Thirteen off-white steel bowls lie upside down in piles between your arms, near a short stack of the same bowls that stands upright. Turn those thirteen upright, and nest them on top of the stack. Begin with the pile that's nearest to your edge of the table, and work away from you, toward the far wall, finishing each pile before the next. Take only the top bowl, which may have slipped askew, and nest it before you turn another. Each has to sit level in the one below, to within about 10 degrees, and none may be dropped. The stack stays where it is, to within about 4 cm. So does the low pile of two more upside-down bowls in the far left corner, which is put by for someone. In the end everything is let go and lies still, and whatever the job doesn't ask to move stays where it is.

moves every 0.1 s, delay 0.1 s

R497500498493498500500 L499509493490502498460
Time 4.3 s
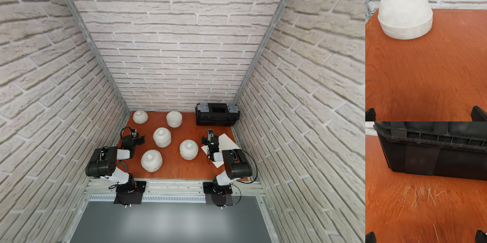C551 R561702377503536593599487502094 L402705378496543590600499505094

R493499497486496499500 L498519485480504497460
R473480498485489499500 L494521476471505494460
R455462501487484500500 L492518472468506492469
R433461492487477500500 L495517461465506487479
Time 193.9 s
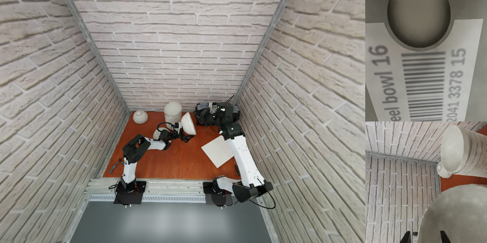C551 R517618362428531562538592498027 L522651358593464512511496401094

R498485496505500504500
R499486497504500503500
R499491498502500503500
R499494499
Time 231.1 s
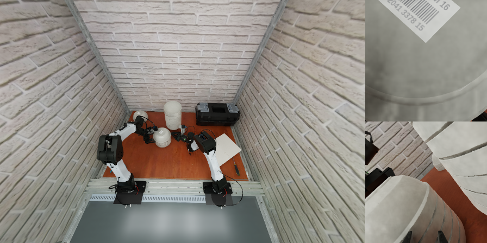C551 R475701381409495541529562573023 L442703370555582513525499403093

R478500474500487499500 L523486505505506491500
R473500466501484499500 L531480505507508486500
R473500467501484499500 L531480505507508486500
R474500467500484499500 L531480505507507487500
R474500467500484499500 L531480505506507487500
R474500467500484499500 L530480505506507487500
R474500467500484499500 L530480505507507487500
R474501467500484499500 L530481505506507487500
R474500467500484499500 L530481505506507487500
R474500468500484499500 L530480505507507487500
R476482466501481503500 L534464502506507484500
R478464464501478508500 L538448498505507482500
R480452459497472510500 L543432496506507477500
R483442455495468511500 L548417495509508473500
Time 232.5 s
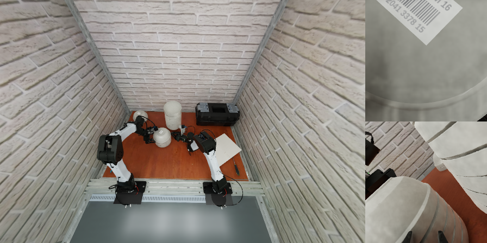C551 R475699381408493539525565572023 L443701369555583511526496403093

R488431452491464510500 L554406494515509466500
R492426450488462509500 L558399494519510460500
R495427449484462507500 L560395492521510456500
R496435447481462504500 L559395489522511455500
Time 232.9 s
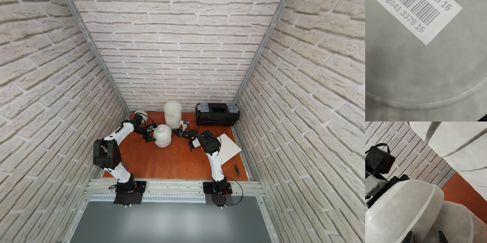C551 R479678379405482525504573568023 L448686367566573518528498404093

R496446448476464500500 L557396486523512455500
R496456451471466497500 L555393485525513455500
R496464456468472496500 L552391484527514457500
R496470461464476495500 L548388482530515459500
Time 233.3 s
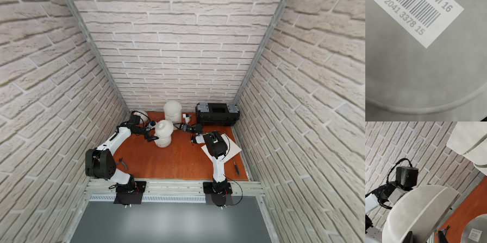C551 R484656374404474513485582556023 L457672363581553525531498405093

R494483466462481494500 L543389482531515462500
R493494470461484493500 L539391481533515465500
R489505473459488492500 L535392481534515468500
R486514475457490491500 L531392480535514470500
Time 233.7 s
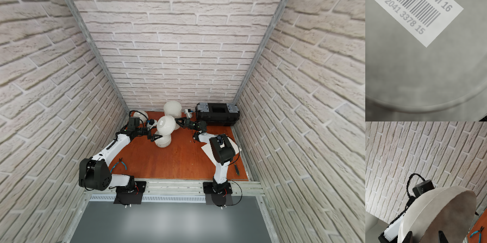C551 R487638370406469515476589539024 L465660361590531529532498405093

R484522479456494491500 L529398484535514472500
R481529483454497490500 L526404487535513474500
R480542490452501490500 L522403488537514475500
R479555497450505489500 L519402489538514476500
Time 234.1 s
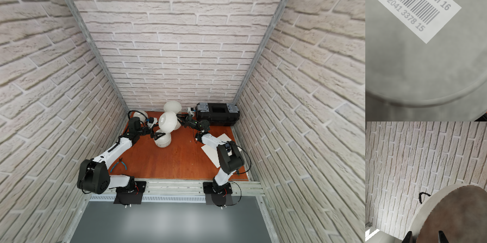C551 R490626368411465530471593522024 L472651361595512528528497404093

R477570504448509489500 L514408493537514478500
R475583509446512489500 L508412496537513480500
R471591513448512489500 L503421501536512483500
R468594515450512489500 L500426505534511486500
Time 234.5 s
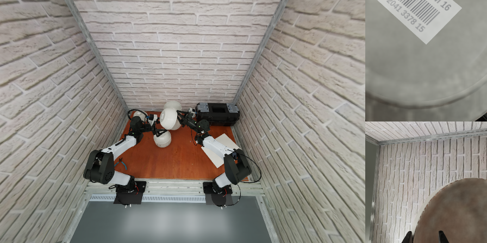C551 R489620370422465552462592506024 L475647366598498518518496402093

R464600512455507486500 L498429508533508488500
R460605507459500483500 L497433509531504490500
R463607503464495480500 L498434502529501491500
R467609502466492478500 L498435497528498491500
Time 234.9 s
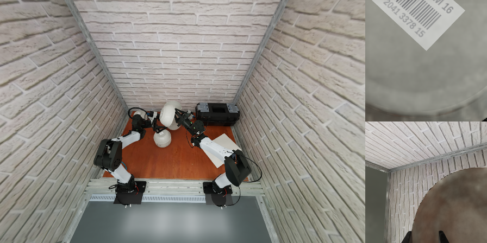C551 R487619373433465565452588498024 L474647371599493509509498400094

R470608499468490477500 L499433494527497491500
R470607498469490476500 L500432494528496492500
R469608498469489476500 L500433494528496492500
R469608498469489475500 L500433494529496492500
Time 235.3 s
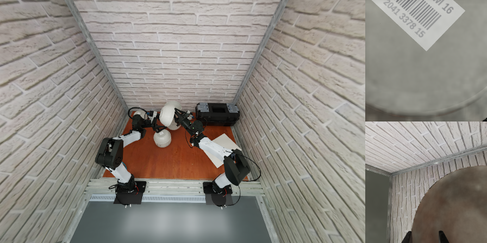C551 R487619373434465566451587498024 L474647371599492509509497400094

R469608498469489475500 L500433494529496492500
R469608498469489475500 L500433494529496492500
R469608498469489475500 L500434493528496492500
R469608498469489475500 L500434493528496492500
R471606498469489475475 L500434493528496492500
R472604499468489475475 L500434493528496492500
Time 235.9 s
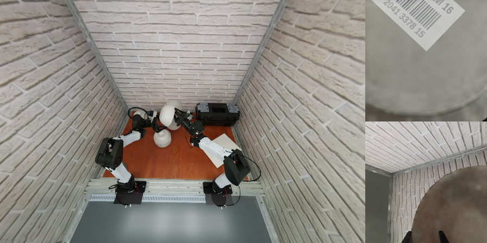C551 R487617373435463567450586499010 L474647371599492508508497400094

R471609499468488474490 L500433493529496492500
R470611501468488474500 L501434493528496492500
R478580502477491480500 L498446497524496494500
R486549503485494487500 L494458500519496495500
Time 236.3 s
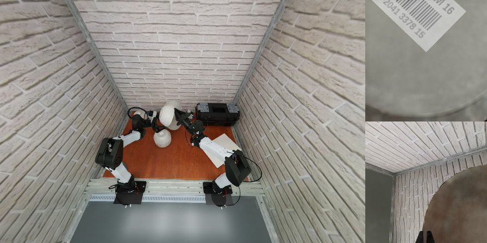C551 R488616373435463567449586499003 L474647372599492508508498400094

R495519498495496492498 L489471502515497496500
R504488492504498498498 L483485503510497497500
R504481481513493489498 L473491511507495497500
R505475470522489481498 L464497518504492497500
R501475461531484473498 L460496546498485499500
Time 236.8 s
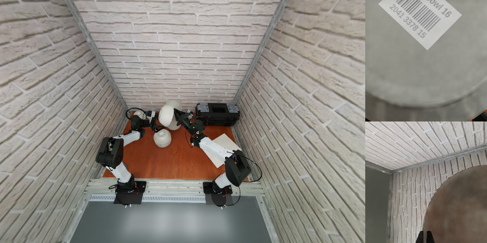C551 R487616372430465563457590502003 L469647373599491509509500400094

R497475454538480470498 L460492569493480501500
R491480453541479469498 L469482575493480503500
R488488454542479468498 L475479571494480506500
R485499456542480468498 L480486557493481509500
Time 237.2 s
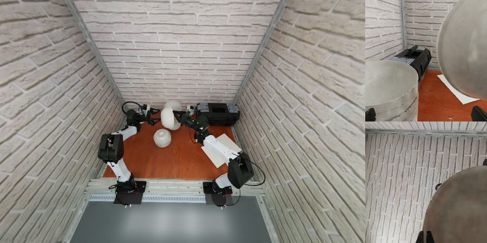C551 R484616364411476539485596525003 L459643393596493526526495403094

R485508459541480469498 L482492547492483511500
R485516463538481470498 L484498534491484514500
R485523468536482471498 L484501526490486516500
R485530472533482472498 L486504512490488519500
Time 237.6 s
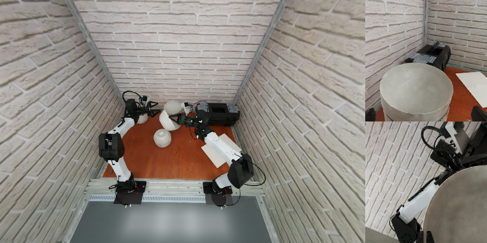C551 R478620356402496518506583556003 L456639405592506539540492409094

R485534473531482472498 L487506501490491520500
R487537474529482472498 L489510486489494523500
R490538475529482473498 L491511474489497525500
R492541476531481472498 L493511460490501527500
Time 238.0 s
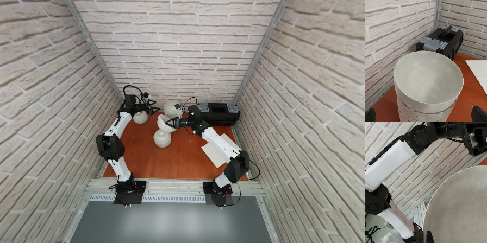C551 R471632350402521503516561578003 L454638404586527544548492413094

R494544479532481470498 L495511448491504528500
R494545482534481468498 L503511438493507526500
R496546484534480468498 L508507432497508525500
R498542487533481470498 L512502440501508516500
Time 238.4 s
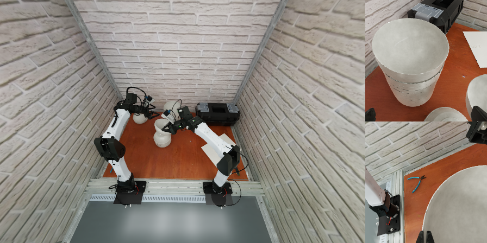C551 R466646346414550497513529595002 L456645390578552535545493411094

R500537491530482472498 L514503453503506509500
R500523493524486479498 L506502474504503504500
R498511494517489487498 L501499491505501502500
R502501496510493493498 L498490501507500501500
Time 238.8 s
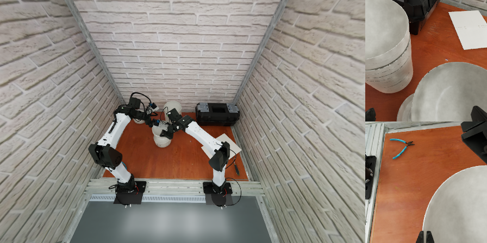C551 R463658344429571499501503600002 L460649378576559528540492409094

R504494497506496498498 L498486502508500500500
R505491498503498500498 L498485501508500500500
R504490497 L498485500508500500500
R503489496 L498486499507500500500
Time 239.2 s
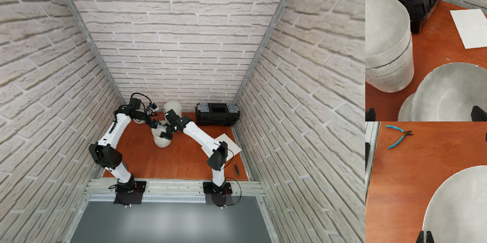C551 R463659344432573500498499600002 L459648379576558530541495409094

R503489496 L499489499505500500500
R502489497 L499495500
R502491497
R502491497 L499502501
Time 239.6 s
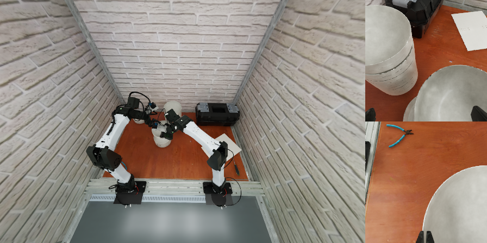C551 R463658344432573500498499600002 L459645378576556533540499409094

R501492498
R501492498
R501492498
R501494498
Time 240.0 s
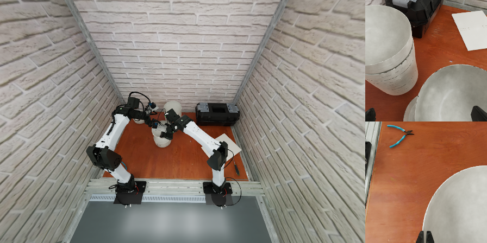C551 R463658344432573499498499600002 L459645378576556533540499409094

R501495499
R501497499
hold
hold
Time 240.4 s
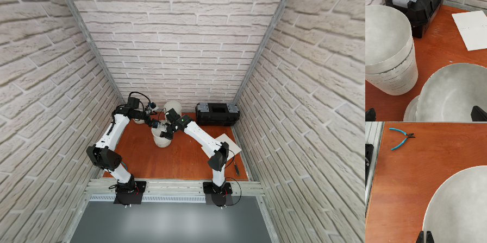C551 R463656343431572499497498600002 L459645378576556533540499409094

R500502501
R500502501
R500502501
R499502500
R499502500
R500502500
R500502501
R500502501
R500502501 L499506506502500500460
R500502500 L498510512505500500460
R499502500 L503519514505500500460
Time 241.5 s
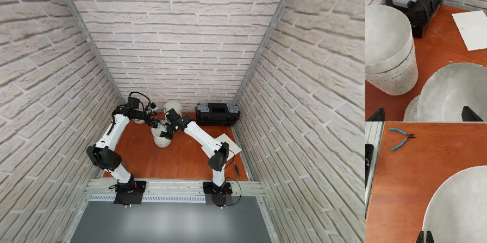C551 R463656343431572499497498600002 L459647379576556533540500408055

R499502500 L508523514504500500473
R500502501 L511522511503500500483
R500502501 L511519509
L511515506501500500500
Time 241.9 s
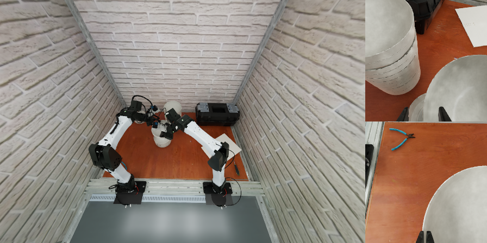C551 R463656343431572499497498600002 L461655381575557533540501408028

R499502500 L508512503
R500502501 L505505503
L503503502
L502499502
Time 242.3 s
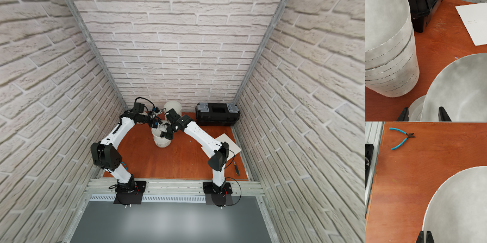C551 R463656343431572499497499600002 L462658381575557533540501408028

L502499502
L502499501
hold
hold
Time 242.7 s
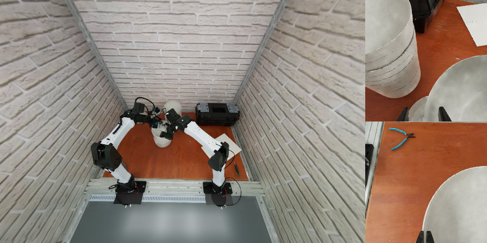C551 R463656343431572499497498600002 L463658382575557534541501409028

hold
hold
L500500499499500500472
L500500499499500500472
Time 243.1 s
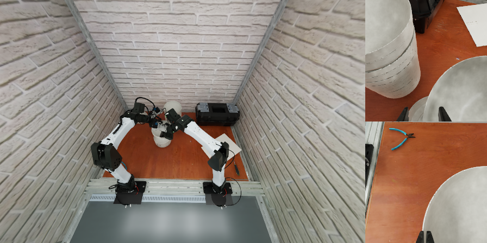C551 R463656343431572500497498600002 L463658382575556534540500409011

L499500500500500500489
L499499499501502500494
L499499499501502500494
L500499499501502500494
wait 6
R503499497499500498522
R506498495498499497522
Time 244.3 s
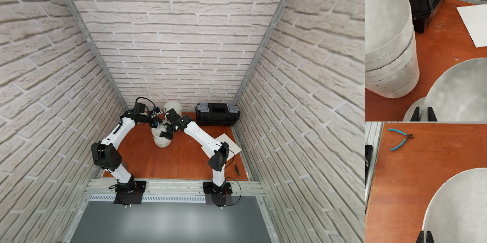C551 R463656343430572499497498600008 L464659381575557533540501408007

R512490493497500496516 L500497500
R516484492495500495500 L501493502499498497494
R517472497496501498500 L501490503498495496494
R516464504497502501500 L500489505497493496494
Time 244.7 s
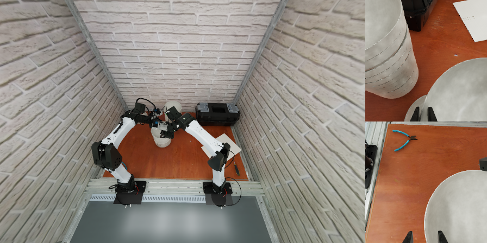C551 R466646342429571500495495600023 L463660381575558532536504407007

R518464525500510511500 L487476509497480495494
R519466542501517519500 L474463512496467494494
R528472557502524526500 L464451514499451493494
R532462566506527534500 L460443512502441493494
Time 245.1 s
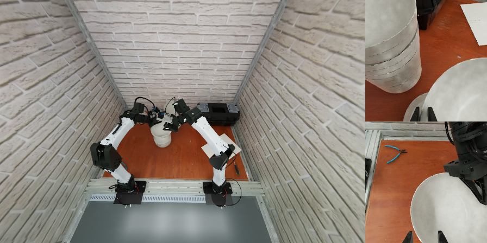C551 R474637353422561512510493599023 L458656383569559543553500415007

R538459561509526537500 L463447509502436492494
R542458556512524538500 L467453510502435491494
R546464544513521536500 L481459514502439491494
R549469535514518534500 L490457518503442491494
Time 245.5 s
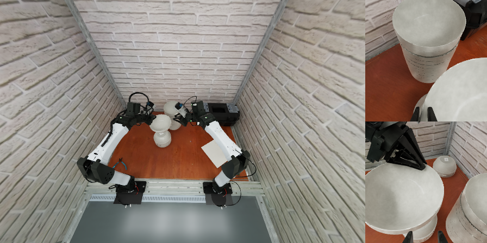C551 R490633371414534539540494592023 L452644382540559570587501450007

R552474522515516532500 L506451537505459492494
R554476512517514531500 L517453553506474492494
R552485501517512527500 L516469562505483492494
R550491495517511524500 L513484561504487493494
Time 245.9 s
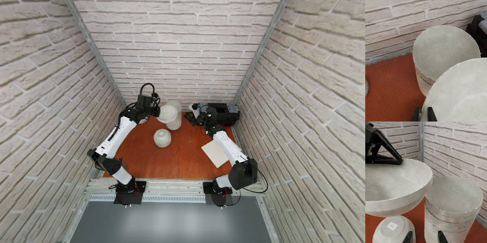C551 R509634376418507557557496582023 L461632396525556579595501469007

R536508496511508518500 L508490549504489493494
R524522499504507512500 L503487541506489493494
R511515501501504508500 L497484524506489492494
R504506502500503506500 L494480513507490492494
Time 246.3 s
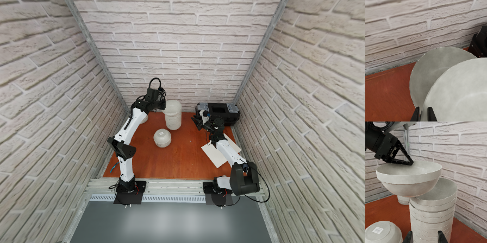C551 R519641375422494563563498578023 L466635410524557579595501470007

R503499503500502505500 L492479506506490492494
R503502504499502504500 L492478505507490492494
R503505504497502504500 L492478505507490492494
R502507504496502503500 L493478506507490492494
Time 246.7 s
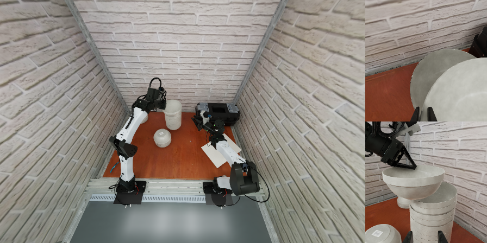C551 R519638375422490562563496578023 L466636410524557578596500471007

R502508504496502503500 L494478505507491493494
R502506504497502502500 L495479504506493493494
R502503503 L497482502505495495494
R502501503 L499484500504497496494
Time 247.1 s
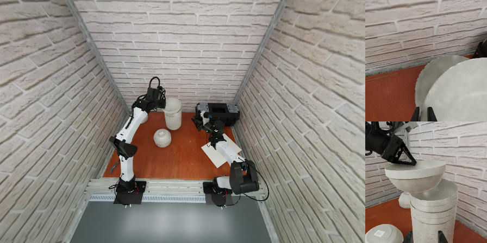C551 R519641376423491563563500577023 L464633412520554582597497478007

R501499501 L499487499503499498494
L500491498
L501496498
L501499498
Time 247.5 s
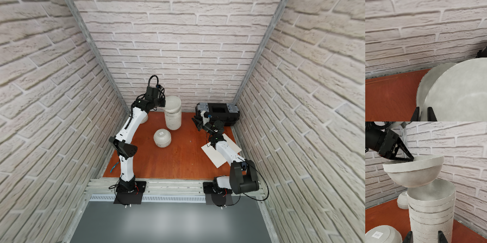C551 R519640376424490564564501576023 L464630412520551584598496480007

L501499498
L501500498
hold
L501502499
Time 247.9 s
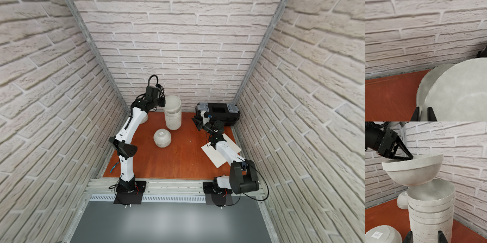C551 R519640376424490564565501576023 L464629412520551584598496480007

L501503499
L500503499
L500503499
L500503500
L500503499
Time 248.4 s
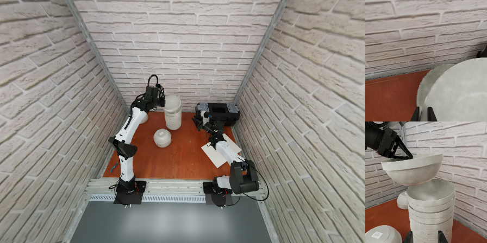C551 R519640376424490564565501576023 L464629412520551584598496479007

L500503499
L500503500
L500502500
L499507511500500503494
L499510521502499505494
L501514532504499505494
L503525542504498505494
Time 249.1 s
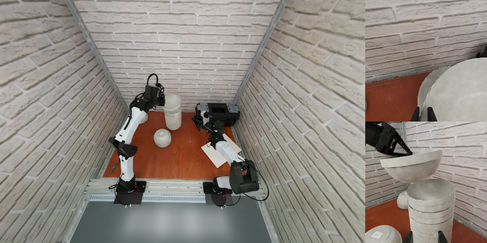C551 R519640376424490564565501576023 L464626413520548586597498478007

L502537541502498505494
L501539535502498504494
L500534525502498503494
L499529519503498502494
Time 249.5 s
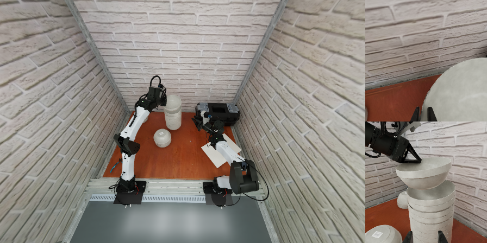C551 R519641376424491564565501576023 L465637421517550585598503478007

L499522514503498500494
L499516510503499499494
L498508508503499499494
L499508505501499499494
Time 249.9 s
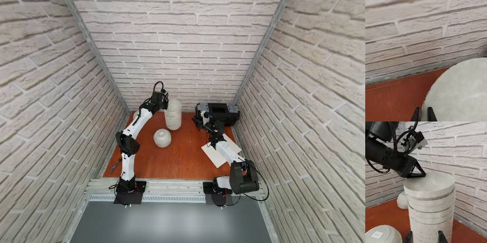C551 R519640376424490564565501576023 L465647424516552584598504479007

L500505503
L499504503
L499504503
L499504502
L499504503
L499504502
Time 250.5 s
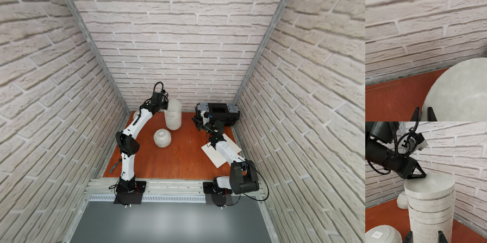C551 R519640376424490564565501576023 L465647424516551584598504479007

L499502502
hold
hold
hold
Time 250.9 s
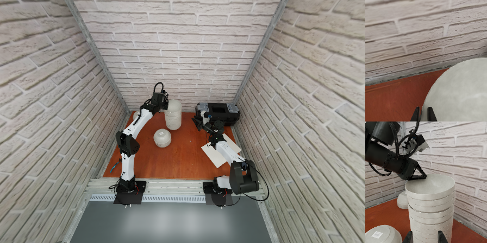C551 R519640376424490564565501576023 L465648424516551584598504479007

L497497492498500501540
L494495484495500502540
L493482469494503505540
L492476457491506508540
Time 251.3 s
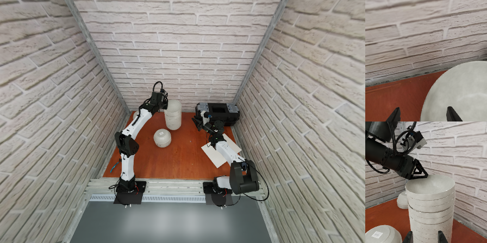C551 R519640376424490564565501576023 L464643422516550585598504479051

R500499500 L477488448486518518540
R501498501499500502500 L461504443481528527523
R490509505492498507500 L452539444476537532506
R480520508484496512500 L450566450473541533500
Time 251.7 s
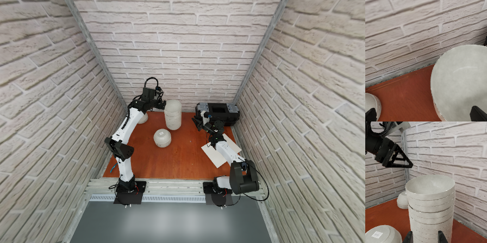C551 R519640376424490564564502577023 L452633408521557579591517463093

R465541513475493516500 L461588448471546528500
R458558518468492518500 L472597445470550522500
R455568518465493518500 L480593439474552513500
R454568515466494517500 L484581436479552504500
